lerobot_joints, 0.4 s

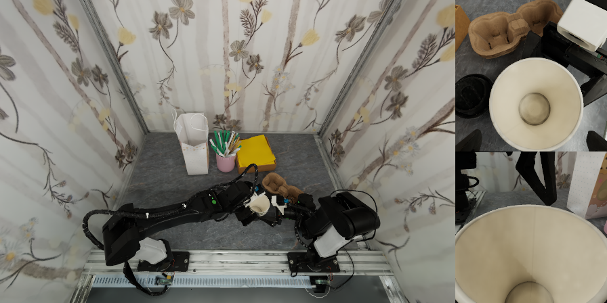R joints 15 95 3 76 -64 -14, 193 -98 94, 19 97 -13, 98 -20 -1, 82. L joints -62 81 55 -20 2 1, 181 -48 154, 30 -63 -72, -90 -43 0, 93. Camera -128 56 883, 63 -1 -78, 0 -100 1
{"right_j1.pos": 14.6, "right_j2.pos": 94.8, "right_j3.pos": 3.0, "right_j4.pos": 75.5, "right_j5.pos": -63.9, "right_j6.pos": -14.4, "right_grip.pos": 88, "left_j1.pos": -62.2, "left_j2.pos": 80.8, "left_j3.pos": 55.2, "left_j4.pos": -19.8, "left_j5.pos": 2.0, "left_j6.pos": 1.1, "left_grip.pos": 100}

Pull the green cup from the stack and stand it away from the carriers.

{"right_j1.pos": 14.6, "right_j2.pos": 94.5, "right_j3.pos": 3.0, "right_j4.pos": 75.3, "right_j5.pos": -63.9, "right_j6.pos": -14.3, "right_grip.pos": 85, "left_j1.pos": -62.5, "left_j2.pos": 84.4, "left_j3.pos": 58.3, "left_j4.pos": -19.2, "left_j5.pos": 1.8, "left_j6.pos": 0.8, "left_grip.pos": 100}
